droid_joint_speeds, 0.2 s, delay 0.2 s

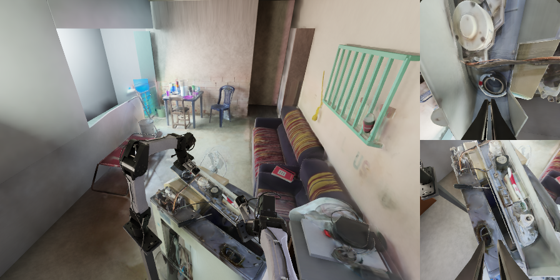R joints 31 69 55 -40 -24 -29, 228 -84 175, 23 63 -74, 93 -37 -3, 22. L joints 7 94 80 -58 -4 100, 359 373 144, 27 11 -96, -96 5 -27, 7. Camera -233 -323 855, 66 57 -49, 66 -75 0

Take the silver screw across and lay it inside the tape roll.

[0.00, 0.00, 0.00, 0.00, 0.00, 0.00, 0.76, 0.00, 0.11, -0.14, 0.26, 0.00, 0.00, 1.00]
